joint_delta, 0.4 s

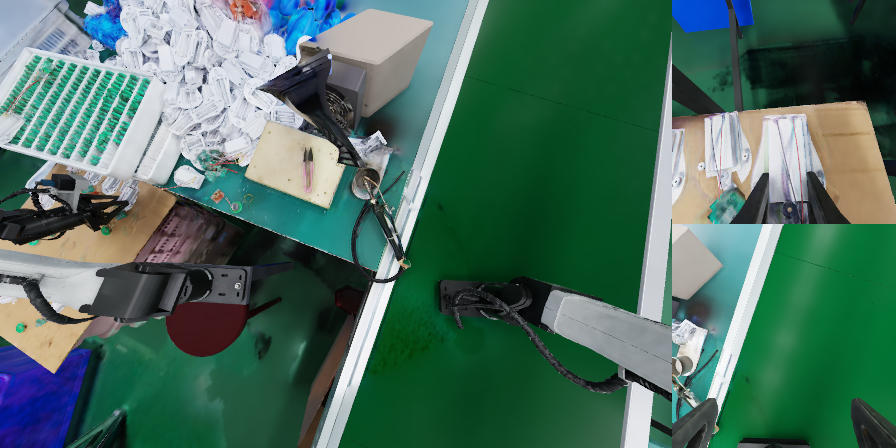R joints -12 78 98 -84 -7 -10, 276 -350 306, 44 3 -90, 0 -100 -3, 94. L joints 77 153 103 -58 44 113, 204 674 -87, 63 -37 -69, -49 -87 2, 26. Camera 74 4 442, 17 3 -99, 5 -100 -2

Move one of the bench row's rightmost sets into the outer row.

L503487505477490512474
